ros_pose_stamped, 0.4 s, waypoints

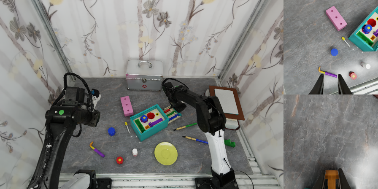R 450 -201 25, 24 -42 -87, -87 -50 0, 23. L 243 267 263, 49 -17 -85, -33 -94 0, 25. Camera -127 59 881, 63 -1 -78, -1 -100 0
right_pose: {position: {x: 0.4499, y: -0.2012, z: 0.0254}, orientation: {x: 0.837, y: -0.486, z: 0.218, w: 0.125}}
right_gripper: {position: 0.0230}
left_pose: {position: {x: 0.2429, y: 0.2670, z: 0.2629}, orientation: {x: 0.949, y: -0.161, z: 0.266, w: 0.045}}
left_gripper: {position: 0.0248}

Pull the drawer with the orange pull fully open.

right_pose: {position: {x: 0.4628, y: -0.2244, z: 0.0254}, orientation: {x: 0.835, y: -0.488, z: 0.219, w: 0.130}}
right_gripper: {position: 0.0000}
left_pose: {position: {x: 0.2428, y: 0.2670, z: 0.2629}, orientation: {x: 0.950, y: -0.161, z: 0.266, w: 0.045}}
left_gripper: {position: 0.0251}
